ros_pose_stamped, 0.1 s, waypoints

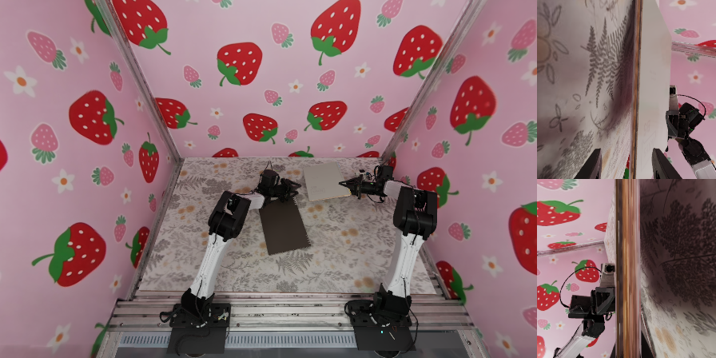R 512 -274 77, 39 87 -29, -22 -22 -95, 9. L 510 -66 47, 33 -88 -33, 24 -26 94, 41. Camera -113 68 887, 63 0 -77, 0 -100 -1
right_pose: {position: {x: 0.5122, y: -0.2738, z: 0.0774}, orientation: {x: -0.775, y: 0.212, z: -0.093, w: 0.588}}
right_gripper: {position: 0.0087}
left_pose: {position: {x: 0.5103, y: -0.0657, z: 0.0467}, orientation: {x: 0.791, y: 0.198, z: 0.067, w: 0.575}}
left_gripper: {position: 0.0412}

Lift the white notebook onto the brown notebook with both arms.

right_pose: {position: {x: 0.5123, y: -0.2738, z: 0.0772}, orientation: {x: -0.776, y: 0.208, z: -0.094, w: 0.588}}
right_gripper: {position: 0.0000}
left_pose: {position: {x: 0.5107, y: -0.0681, z: 0.0359}, orientation: {x: 0.794, y: 0.198, z: 0.069, w: 0.570}}
left_gripper: {position: 0.0417}
